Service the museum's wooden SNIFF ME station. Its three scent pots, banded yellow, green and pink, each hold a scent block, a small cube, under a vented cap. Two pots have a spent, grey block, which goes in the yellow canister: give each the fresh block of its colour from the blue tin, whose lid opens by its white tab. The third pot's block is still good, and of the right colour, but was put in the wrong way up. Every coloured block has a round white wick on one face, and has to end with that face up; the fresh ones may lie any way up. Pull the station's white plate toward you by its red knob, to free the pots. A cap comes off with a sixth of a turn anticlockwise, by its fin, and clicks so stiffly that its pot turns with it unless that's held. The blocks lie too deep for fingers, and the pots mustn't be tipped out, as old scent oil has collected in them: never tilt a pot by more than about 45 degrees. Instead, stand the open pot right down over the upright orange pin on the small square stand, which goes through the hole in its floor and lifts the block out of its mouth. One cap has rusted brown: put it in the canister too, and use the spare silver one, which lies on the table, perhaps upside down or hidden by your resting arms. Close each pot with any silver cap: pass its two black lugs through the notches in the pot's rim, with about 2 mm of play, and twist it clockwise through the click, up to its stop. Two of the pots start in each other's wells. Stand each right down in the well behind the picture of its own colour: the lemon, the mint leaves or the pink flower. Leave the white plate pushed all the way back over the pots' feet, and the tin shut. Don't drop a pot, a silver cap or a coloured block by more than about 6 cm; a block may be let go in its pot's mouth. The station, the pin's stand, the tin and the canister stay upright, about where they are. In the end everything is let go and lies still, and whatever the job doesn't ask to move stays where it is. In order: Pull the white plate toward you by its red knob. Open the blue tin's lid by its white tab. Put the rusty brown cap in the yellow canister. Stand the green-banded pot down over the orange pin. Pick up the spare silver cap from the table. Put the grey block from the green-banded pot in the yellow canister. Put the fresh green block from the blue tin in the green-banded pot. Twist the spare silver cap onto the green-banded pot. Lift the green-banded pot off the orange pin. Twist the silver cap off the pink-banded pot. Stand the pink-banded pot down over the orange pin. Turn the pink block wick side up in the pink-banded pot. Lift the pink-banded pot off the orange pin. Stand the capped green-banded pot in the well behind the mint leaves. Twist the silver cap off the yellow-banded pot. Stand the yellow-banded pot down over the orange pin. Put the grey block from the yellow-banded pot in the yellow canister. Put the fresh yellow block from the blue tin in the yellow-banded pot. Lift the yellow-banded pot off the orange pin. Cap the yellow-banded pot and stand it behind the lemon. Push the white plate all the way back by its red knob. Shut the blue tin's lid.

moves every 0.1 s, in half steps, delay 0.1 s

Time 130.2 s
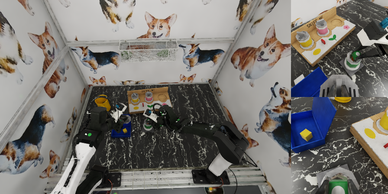C551 R500694357428559537537487592023 L470663344556552565576500435008

R497488505468500485490
R500498500474500490490
R504504492481500494490
R506506487486500496490
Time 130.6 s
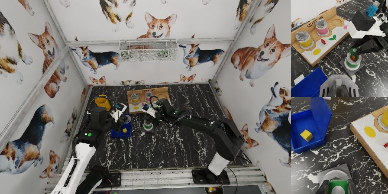C551 R499691360432567531537494593023 L470663344556552565576500435008

R503500489489500499490
R502496493492500501490
R500494494492500501490
R498494494492500502490
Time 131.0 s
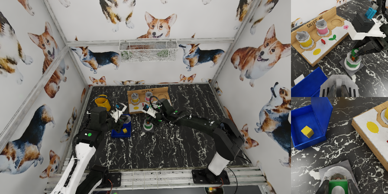C551 R499693359434569529537496593023 L470663344556552565576500435008

R499492496492500502490
R499492496494500502490
R497492497494500502490
R497492497494500502490
R499492498494500502490
R499490498494500502490
R497490499494500502490
R497490497494500502490
